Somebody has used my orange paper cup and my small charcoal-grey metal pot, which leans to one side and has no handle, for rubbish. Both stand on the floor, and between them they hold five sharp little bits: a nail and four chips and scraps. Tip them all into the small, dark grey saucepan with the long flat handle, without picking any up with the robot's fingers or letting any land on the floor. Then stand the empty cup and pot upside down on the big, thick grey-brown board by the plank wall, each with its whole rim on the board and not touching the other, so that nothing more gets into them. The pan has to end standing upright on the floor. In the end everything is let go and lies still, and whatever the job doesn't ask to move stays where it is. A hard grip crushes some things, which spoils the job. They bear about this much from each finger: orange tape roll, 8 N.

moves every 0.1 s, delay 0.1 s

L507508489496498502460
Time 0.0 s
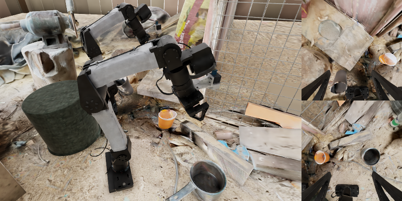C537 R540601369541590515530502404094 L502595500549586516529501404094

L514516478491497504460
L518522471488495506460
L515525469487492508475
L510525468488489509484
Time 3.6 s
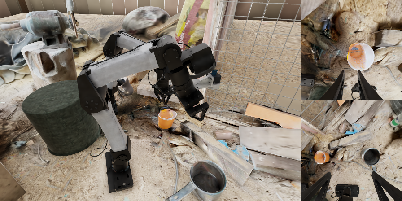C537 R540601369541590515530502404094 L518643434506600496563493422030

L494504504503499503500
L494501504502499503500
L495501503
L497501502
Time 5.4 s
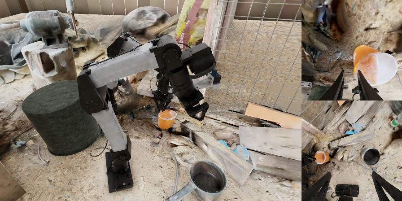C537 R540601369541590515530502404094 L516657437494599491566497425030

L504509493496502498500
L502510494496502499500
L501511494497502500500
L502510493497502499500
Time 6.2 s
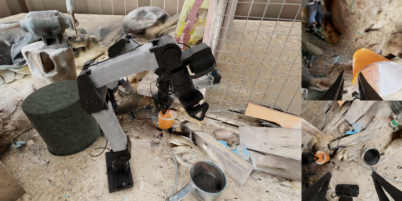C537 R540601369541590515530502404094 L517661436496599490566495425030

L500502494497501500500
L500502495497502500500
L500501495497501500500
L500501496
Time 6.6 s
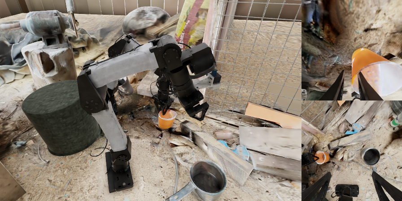C537 R540601369541590515530502404094 L517662436496599488566494425030

L500500498
hold
hold
hold
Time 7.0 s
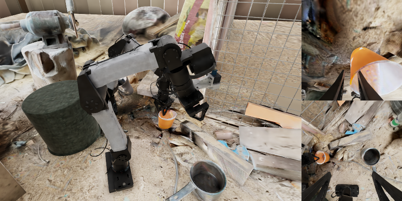C537 R540601369541590515530502404094 L517662435496599487566493425030

hold
L500500501500500500476
L500500501500500500476
L500500500500500500490
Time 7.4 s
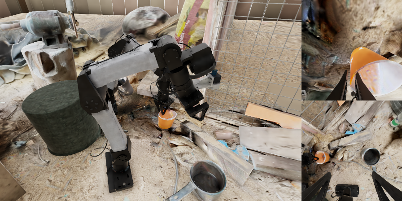C537 R540601369541590515530502404094 L517662435496599487565493425005

hold
hold
hold
R502503497504506503500 L500491501
R504505493509512506500 L500482500
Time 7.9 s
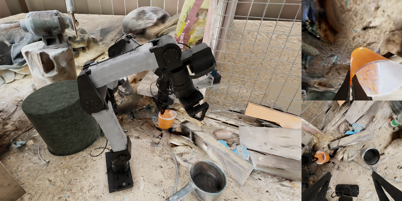C537 R540601369541590515529502404094 L517662435496599487565493424005

R503506490513517508500 L495471503500501502500
R502505490516519509500 L491462505500503502500
R500501493517519507500 L489459499497506501500
R500498494518519505500 L487457493494510499500
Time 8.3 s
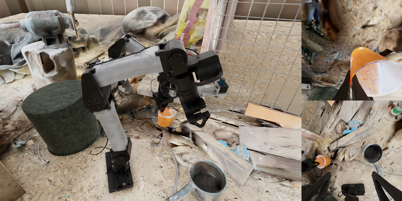C537 R542604364537591518510515402094 L515656435492599487563495423005

R504497494519520503500 L495456482490512494500
R507498493519520502500 L503456474487513490500
R512502493519520500500 L512459467486512487500
R516505492518519499500 L517461463485511486500
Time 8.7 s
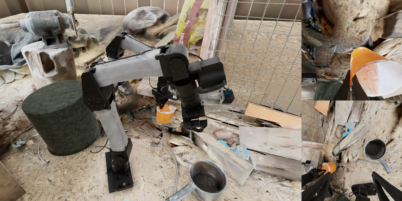C537 R543603360540589524489530405094 L515648430495598479554485417005

R515506495514514499500 L517466470487508487500
R518504493513514497500 L521466468487507486500
R521506491514514497500 L523466466487507485500
R520507491513513498500 L523468468488507486500
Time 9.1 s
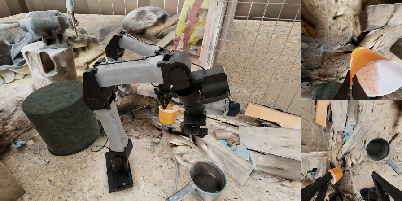C537 R547606357544585528474542413094 L520641421502595469546472416005

R521509489513514498500 L525469465487507486500
R522510488514514498500 L526471464487507486500
R520509488513513499500 L524475466488507487500
R520510486513513500500 L525474463487507486500
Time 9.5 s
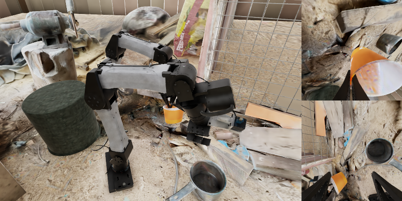C537 R552610352548582530461551423094 L526634412510591460537459417005

R519511485514513501500 L527471461486508486500
R515511487513512501500 L527471464487507486500
R513512486514512503500 L528470461486508485500
R511511487515512504500 L527471460486509485500
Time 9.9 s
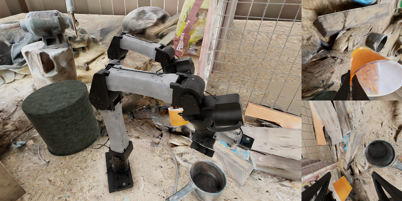C537 R556614347551580532450557435094 L532630403515585450528448419005

R510510488513511504500 L525472463486509486500
R507509487514511506500 L527472460486509485500
R506507488515511507500 L528472458485510484500
R504505489513510506500 L526473461486509485500
